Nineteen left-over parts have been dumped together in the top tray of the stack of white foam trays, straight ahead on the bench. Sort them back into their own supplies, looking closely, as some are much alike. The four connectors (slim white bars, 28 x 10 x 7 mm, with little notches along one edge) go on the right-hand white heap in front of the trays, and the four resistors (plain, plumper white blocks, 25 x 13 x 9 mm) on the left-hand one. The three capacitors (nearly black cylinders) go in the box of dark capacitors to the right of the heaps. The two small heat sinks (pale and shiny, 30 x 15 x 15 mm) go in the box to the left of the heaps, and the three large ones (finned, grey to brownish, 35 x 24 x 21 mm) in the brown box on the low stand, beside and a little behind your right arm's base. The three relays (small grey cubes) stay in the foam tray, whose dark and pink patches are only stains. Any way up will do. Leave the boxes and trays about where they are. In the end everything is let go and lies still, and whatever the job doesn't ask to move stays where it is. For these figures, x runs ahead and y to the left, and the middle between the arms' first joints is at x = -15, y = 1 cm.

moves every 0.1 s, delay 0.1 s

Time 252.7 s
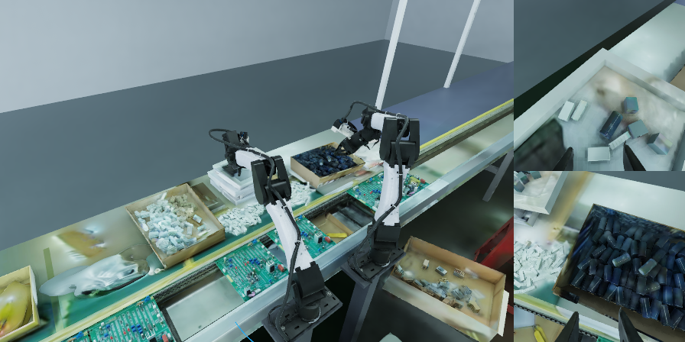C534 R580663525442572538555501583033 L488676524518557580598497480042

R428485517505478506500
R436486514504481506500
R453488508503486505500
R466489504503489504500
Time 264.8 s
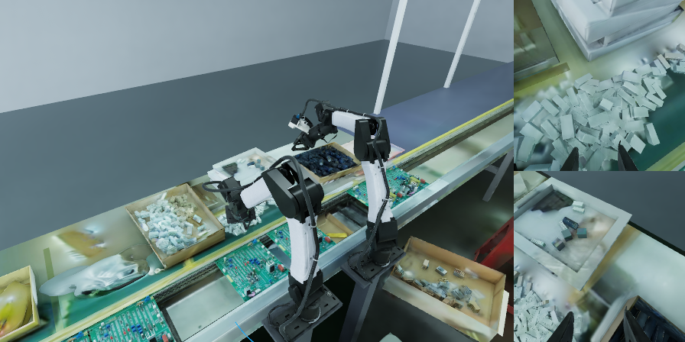C534 R533664531431567527534498594042 L484688457499576565599491512033

R436508502489545497500 L472420526513521509500
R440505507490549497500 L465426529512523509500
R446505515494544498500 L461443531512520509500
R452506519497539499500 L464461528510517508500
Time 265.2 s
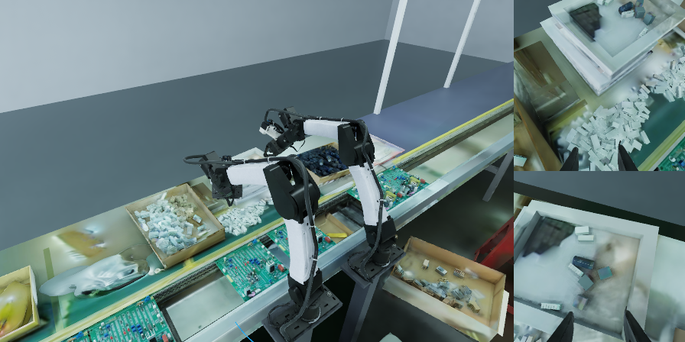C534 R505669527446574541564504577042 L472666464507571570600495495033

R466506519499527500500 L476475521507513506500
R473502519502517501500 L483479517507510505500
R486498517503510502500 L491483512506507504500
R492496514504507503500 L495485509506505504500
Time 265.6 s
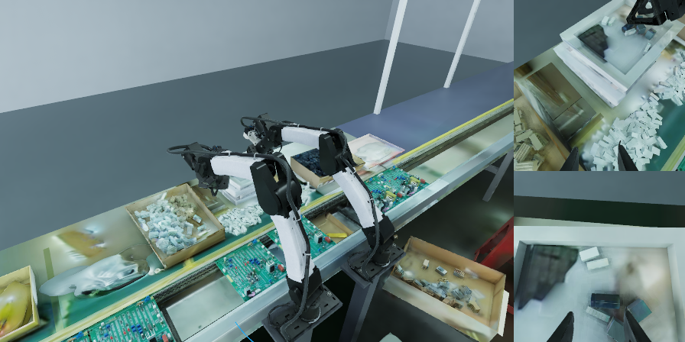C534 R493676529456577546576504565042 L466663468511569571599497487033

R497492511503505503500 L498488507505504503500
R497488509504504503500 L498489506504503503500
R498487509504503503500 L498489506504503503500
R498487508504503502500 L497489506504503503500
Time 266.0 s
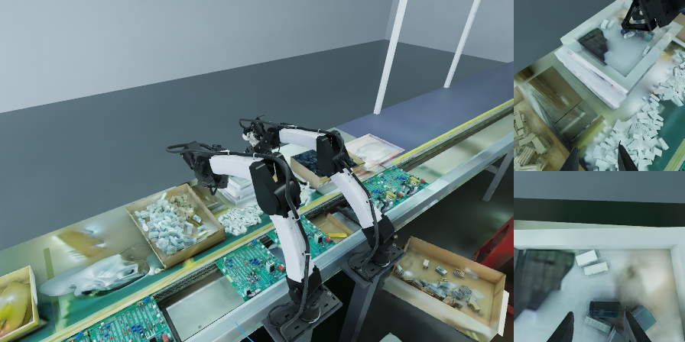C534 R493677530457577547577504564042 L466662468511569572599498486033

R498488508503503502500 L498491505503503502500
R498487508503503502500 L499495503502502501500
R498490506503503502500
R500495503
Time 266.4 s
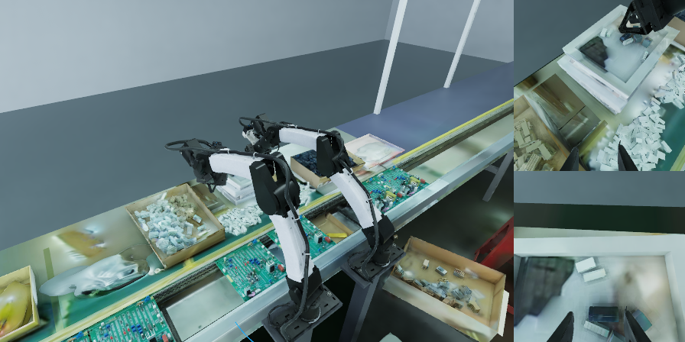C534 R493675531456575550578504563042 L465660470512567573599501484033

R500498501
hold
hold
hold
